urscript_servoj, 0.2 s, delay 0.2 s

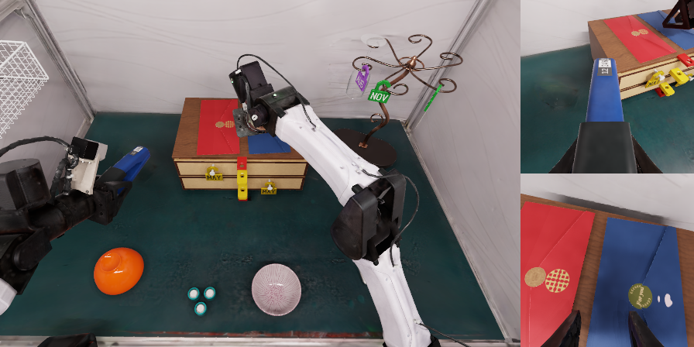R joints 35 138 141 -52 17 14, 532 0 188, 69 10 -72, 22 -97 7, 43. L joints 5 51 40 -20 21 13, 309 272 216, 82 -29 -50, -33 -94 1, 34. Camera -20 -4 688, 61 -3 -79, 0 -100 3
servoj([0.6073, 2.4086, 2.4559, -0.9016, 0.3046, 0.2420]) # right
rq_move(136) # right
servoj([0.0934, 0.8979, 0.7050, -0.3542, 0.3730, 0.2186]) # left
rq_move(160) # left

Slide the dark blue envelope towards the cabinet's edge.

servoj([0.6036, 2.3766, 2.3355, -0.8030, 0.2946, 0.2330]) # right
rq_move(133) # right
servoj([0.0884, 0.8971, 0.7047, -0.3625, 0.3632, 0.2090]) # left
rq_move(255) # left
